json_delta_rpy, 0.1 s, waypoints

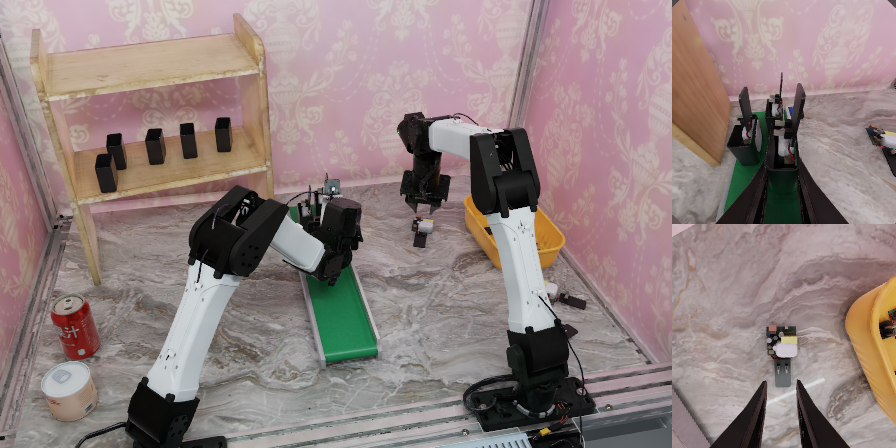R 498 -269 78, 29 -14 -95, -42 -91 0, 31. L 466 -48 94, 96 -12 -27, -12 -99 -1, 28. Camera -587 152 852, 80 -16 -58, -20 -98 0

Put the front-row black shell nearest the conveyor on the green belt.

{"right": {"position": {"x": 7.7, "y": -4.2, "z": -12.4}, "rotation": {"roll": -0.6, "pitch": 0.3, "yaw": 0.5}, "grip": 0.32}, "left": {"position": {"x": 7.6, "y": 6.4, "z": -16.7}, "rotation": {"roll": -0.1, "pitch": -0.3, "yaw": 2.1}, "grip": 0.23}}
